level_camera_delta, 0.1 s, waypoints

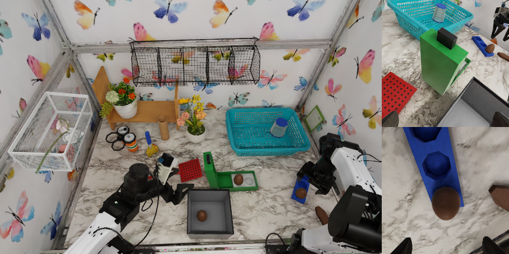R 447 779 362, -1 100 -2, 69 -1 -72, 66. L -36 683 345, 80 36 48, 58 -28 -76, 91. Camera 886, -1 76 65, 100 1 0

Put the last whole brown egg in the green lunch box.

R500524499500500500499 L500497499501501500501
